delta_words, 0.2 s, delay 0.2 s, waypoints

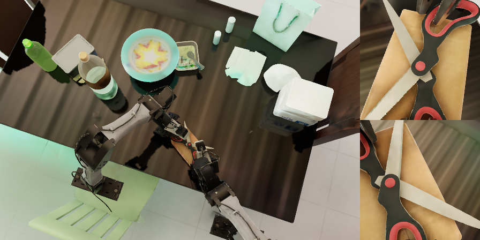R 82 1141 119, -15 76 63, 97 -2 25, 18. L -5 1140 202, 56 70 -44, -59 -4 -81, 18. Camera 1249, 0 97 23, 100 0 0

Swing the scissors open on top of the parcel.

R right 10 up 82 near 44 ccw 1 tipleft 1 close 2 L left 36 up 82 away 30 tipaway 2 close 1
